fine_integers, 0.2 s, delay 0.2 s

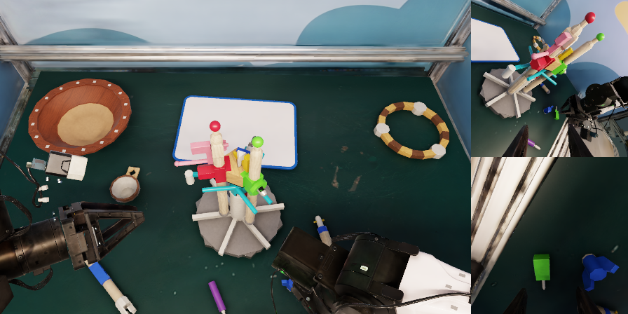R 109 -138 69, 3 3 -100, 81 59 4, 47. L 207 157 231, 44 -86 -25, -52 -47 72, 42. Camera 4 10 703, 54 -1 -84, -1 -100 1
10882,-13780,6857,14225,27881,548,4661,20749,15702,23135,18896,-2541,8420,4241

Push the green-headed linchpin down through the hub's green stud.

10173,-14606,6632,14290,27992,-32,4774,20751,15703,23138,18908,-2528,8433,4262
